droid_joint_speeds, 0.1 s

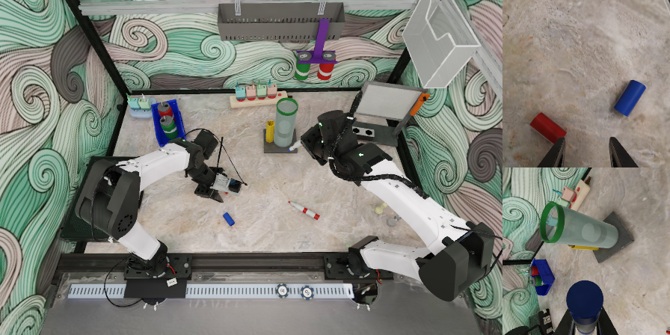R joints 29 67 58 -30 6 69, 318 -147 232, 73 28 -63, -36 -62 -70, 17. L joints -27 92 56 -50 26 84, 215 113 65, -15 -42 -90, -93 36 -1, 39. Camera -157 2 876, 51 2 -86, 0 -100 -2

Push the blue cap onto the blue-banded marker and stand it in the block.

[0.00, 0.00, 0.00, 0.00, 0.00, 0.00, 1.00, -0.06, 0.13, 0.16, -0.32, -0.05, 0.63, 0.58]
